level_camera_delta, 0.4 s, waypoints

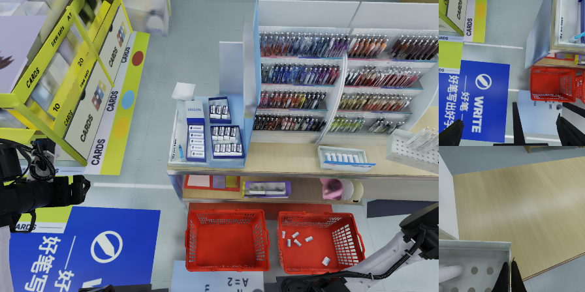R 801 735 396, 34 62 71, 93 -10 -36, 2. L -375 564 207, -1 87 49, 100 -1 5, 92. Camera 871, 0 87 50, 100 0 0

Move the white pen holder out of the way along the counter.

R498576500497499506498 L500500500
